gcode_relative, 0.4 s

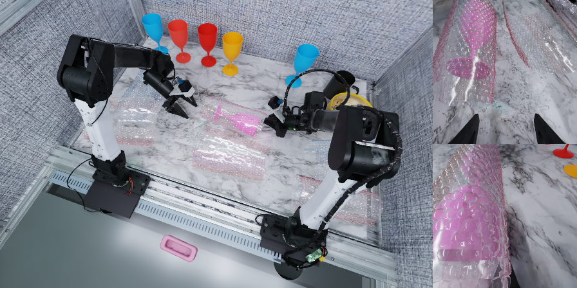R 371 -130 43, 16 82 -55, 98 -19 1, 2. L 307 152 80, -17 -80 -57, -98 18 5, 59. Camera -91 -80 710, 41 13 -90, 30 -95 0

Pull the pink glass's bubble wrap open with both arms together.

T1 G91 G1 X0.0 Y-0.7 Z-0.1 A0.1 B-0.1 C0.1 S0.0
T2 G91 G1 X-2.9 Y-19.0 Z-18.9 A-0.3 B-0.1 C0.9 S58.2
